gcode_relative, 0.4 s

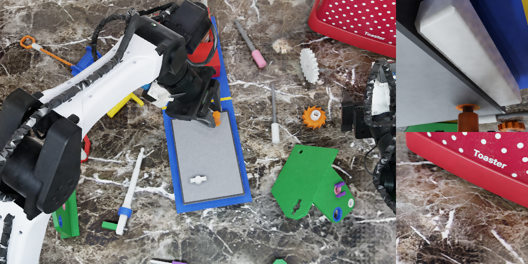R 379 -332 63, 87 -3 -49, 6 -98 18, 95. L 339 -24 60, -18 -48 -86, 93 -36 0, 30. Camera 1 -2 853, 36 1 -93, 0 -100 -1

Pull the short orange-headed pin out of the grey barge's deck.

T2 G91 G1 X0.2 Y-0.7 Z-0.1 A-0.1 B-0.1 C0.0 S0.0
